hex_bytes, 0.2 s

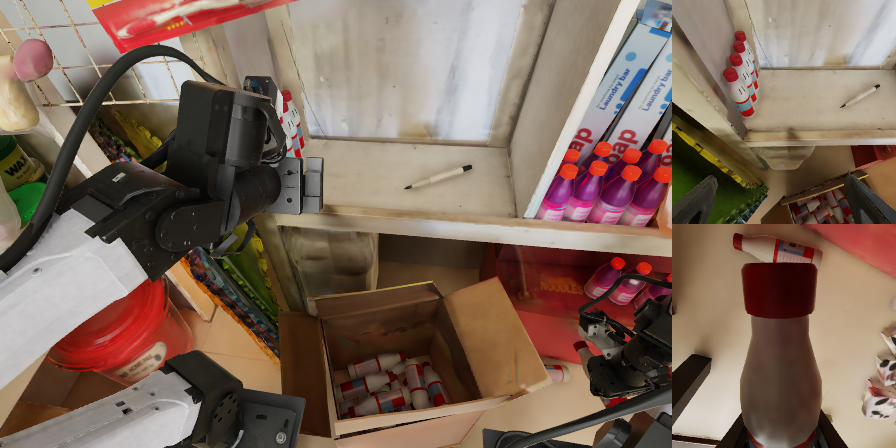R 436 788 231, 1 100 -2, 99 0 16, 39. L -105 332 384, 15 55 82, 98 1 -19, 92. Camera 1038, -7 75 65, 100 10 0

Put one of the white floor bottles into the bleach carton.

8747045CB7F97F08FCB04800800800800800800000
